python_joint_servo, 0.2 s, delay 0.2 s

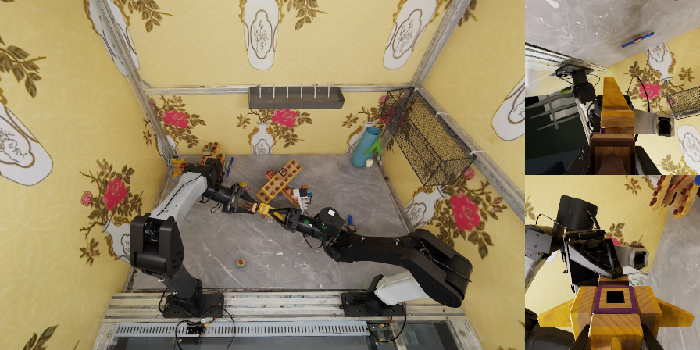R joints 46 82 28 55 -21 71, 236 31 235, 38 93 1, 32 -12 -94, 31. L joints -11 93 78 -73 61 -70, 260 104 238, -15 -86 -48, 88 -34 33, 31. Camera -141 58 882, 65 1 -76, 0 -100 -2
right.servo_j([0.810, 1.424, 0.486, 0.958, -0.368, 1.232])
right.gripper.move(0.031)
left.servo_j([-0.199, 1.624, 1.368, -1.276, 1.068, -1.228])
left.gripper.move(0.031)

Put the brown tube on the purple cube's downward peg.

right.gripper.move(0.000)
left.servo_j([-0.200, 1.622, 1.366, -1.252, 1.071, -1.232])
left.gripper.move(0.000)
